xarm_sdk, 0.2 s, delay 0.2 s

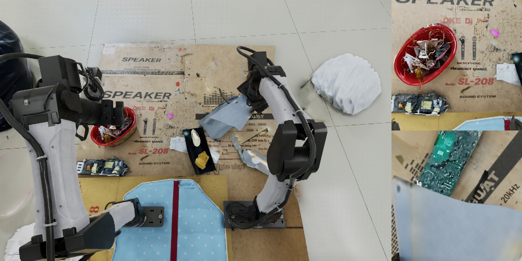R 436 -227 143, 28 -16 -95, -79 -60 -13, 86. L 274 263 322, 41 0 -91, 1 -100 0, 92. Camera -1 -2 834, 40 1 -92, 0 -100 -1
right.set_servo_cartesian([435.5, -227.4, 142.6, -172.0, -16.7, -55.4])
right.set_gripper_position(796)
left.set_servo_cartesian([273.6, 262.7, 321.7, 179.7, -24.5, 0.7])
left.set_gripper_position(850)

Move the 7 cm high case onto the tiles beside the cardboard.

right.set_servo_cartesian([383.1, -360.0, 135.7, -174.4, -14.3, -55.9])
right.set_gripper_position(423)
left.set_servo_cartesian([273.6, 262.7, 321.8, 179.7, -24.5, 0.6])
